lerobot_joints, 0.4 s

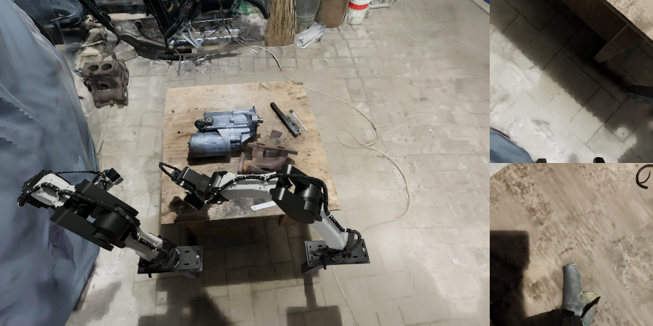R joints 68 128 92 -24 7 8, 221 213 22, 30 43 -85, 85 -53 3, 0. L joints 61 93 66 -70 24 107, 179 466 93, 30 -30 -91, -69 -72 1, 29. Camera -142 49 900, 48 -3 -87, -4 -100 1
{"right_j1.pos": 68.2, "right_j2.pos": 127.7, "right_j3.pos": 92.4, "right_j4.pos": -23.8, "right_j5.pos": 6.8, "right_j6.pos": 7.5, "right_grip.pos": 0, "left_j1.pos": 61.3, "left_j2.pos": 93.1, "left_j3.pos": 65.9, "left_j4.pos": -70.4, "left_j5.pos": 23.8, "left_j6.pos": 106.8, "left_grip.pos": 30}

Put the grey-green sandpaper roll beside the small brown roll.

{"right_j1.pos": 68.2, "right_j2.pos": 129.8, "right_j3.pos": 93.6, "right_j4.pos": -22.6, "right_j5.pos": 5.1, "right_j6.pos": 7.2, "right_grip.pos": 0, "left_j1.pos": 61.3, "left_j2.pos": 93.1, "left_j3.pos": 65.9, "left_j4.pos": -70.4, "left_j5.pos": 23.8, "left_j6.pos": 106.8, "left_grip.pos": 30}
